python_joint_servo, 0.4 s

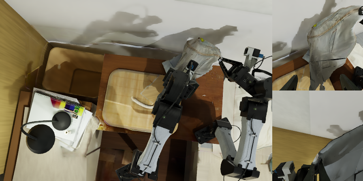R joints -37 51 58 -6 -59 78, 287 -264 426, 92 38 1, 10 -21 -97, 9. L joints -46 108 138 -72 11 7, 298 -121 397, 37 -66 -65, -86 -51 4, 75. Camera 208 132 1248, 14 -7 -99, -43 -90 0
right.servo_j([-0.648, 0.891, 1.016, -0.107, -1.037, 1.354])
right.gripper.move(0.009)
left.servo_j([-0.800, 1.879, 2.404, -1.257, 0.198, 0.128])
left.gripper.move(0.075)

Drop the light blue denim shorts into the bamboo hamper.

right.servo_j([-0.614, 0.890, 0.982, -0.095, -1.018, 1.355])
right.gripper.move(0.000)
left.servo_j([-0.859, 1.870, 2.448, -1.238, 0.216, 0.147])
left.gripper.move(0.076)
